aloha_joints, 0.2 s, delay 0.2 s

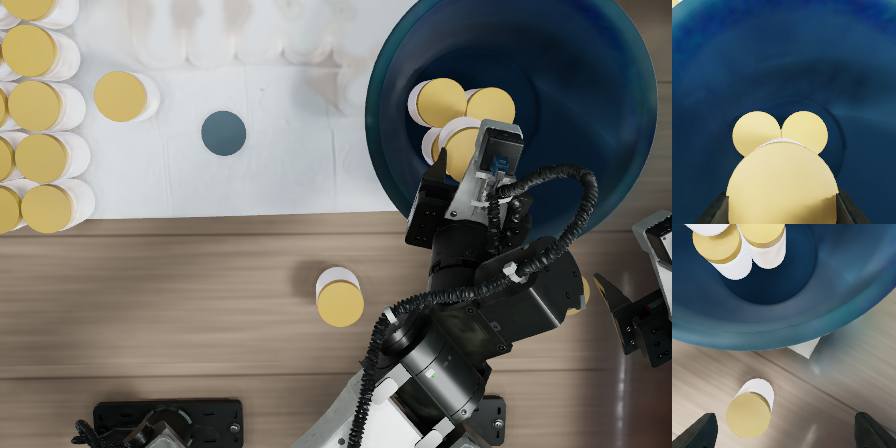R joints -43 93 94 -83 -24 -71, 274 -340 223, 38 21 -90, 50 -87 1, 75. L joints -51 111 103 -43 -22 -33, 372 -173 206, 65 -20 -73, -20 -98 9, 54. Camera 431 -17 855, -18 -3 -98, 0 -100 3
[-0.887, 1.944, 1.794, -0.756, -0.382, -0.579, 0.57, -0.751, 1.622, 1.643, -1.445, -0.426, -1.244, 0.79]

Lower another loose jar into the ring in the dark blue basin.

[-0.861, 1.996, 1.868, -0.776, -0.363, -0.559, 0.45, -0.751, 1.622, 1.642, -1.445, -0.426, -1.244, 0.80]
